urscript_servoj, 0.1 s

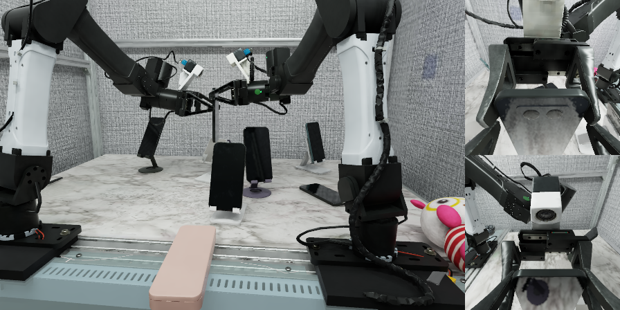R joints 21 101 66 23 -68 -10, 354 0 263, 0 100 -9, 100 0 -2, 73. L joints -20 103 67 9 69 24, 350 8 231, -3 -99 -16, -100 3 2, 97. Camera -438 -124 276, 97 10 -22, 10 -100 0
servoj([0.3666, 1.7695, 1.1492, 0.4017, -1.1943, -0.1820]) # right
rq_move(66) # right
servoj([-0.3523, 1.8000, 1.1706, 0.1488, 1.2100, 0.4275]) # left
rq_move(4) # left

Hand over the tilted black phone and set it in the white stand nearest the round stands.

rq_move(93) # right
servoj([-0.3550, 1.8019, 1.1496, 0.1883, 1.1819, 0.3988]) # left
rq_move(20) # left
